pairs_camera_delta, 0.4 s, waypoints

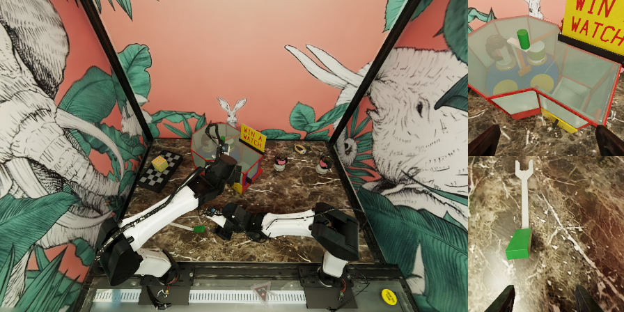R -81 291 808, -72 22 66, 35 -71 61, 57. L -35 42 773, 13 -30 95, 99 13 -10, 91. Camera 874, 1 -65 -76

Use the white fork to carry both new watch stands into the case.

R: position x=-20 y=+9 z=-11 rotation rx=-0.5 ry=-2.0 rz=-3.7 grip=-1 | L: position x=+0 y=+0 z=+0 grip=+1
